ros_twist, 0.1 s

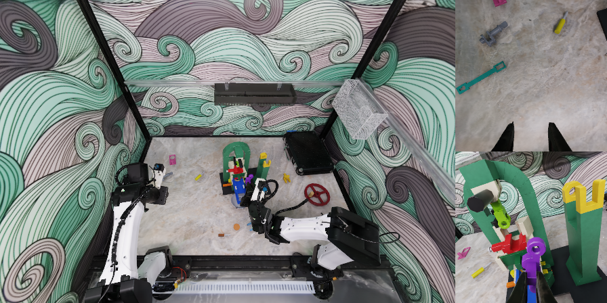R 283 -41 176, 99 11 -10, 8 -96 -28, 10. L 234 324 189, 47 -7 -88, -14 -99 0, 34. Camera -126 57 887, 64 0 -76, 0 -100 0

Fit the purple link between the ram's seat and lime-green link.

right_twist: {linear: {x: 0.011, y: 0.023, z: 0.003}, angular: {x: 0.15, y: -0.04, z: 0.07}}
right_gripper: {position: 0.000}
left_twist: {linear: {x: 0.000, y: 0.000, z: 0.000}, angular: {x: 0.00, y: 0.00, z: 0.00}}
left_gripper: {position: 0.035}
